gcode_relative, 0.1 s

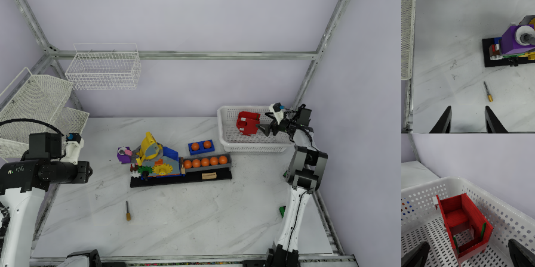R 618 -369 126, 61 74 -27, 78 -63 4, 92. L 249 324 268, 51 0 -86, 0 -100 0, 38. Camera -120 -41 891, 65 -2 -76, -2 -100 1

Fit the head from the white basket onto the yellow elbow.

T1 G91 G1 X2.8 Y4.3 Z-1.5 A-0.2 B0.0 C0.1 S93.5
T2 G91 G1 X0.0 Y0.0 Z0.0 A0.0 B0.0 C0.0 S38.1
